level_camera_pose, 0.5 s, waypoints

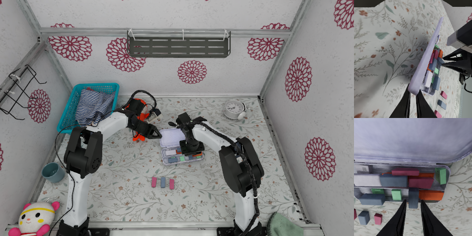R 66 831 453, -2 100 7, 98 0 20, 29. L -87 813 541, 72 69 1, 54 -55 -64, 11. Camera 875, 0 78 63, 100 0 0
R516708363498600507598500520029 L478703385572569501554445436011

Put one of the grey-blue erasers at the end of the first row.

R516709364498600508598500519028 L478703385572569501554445436006
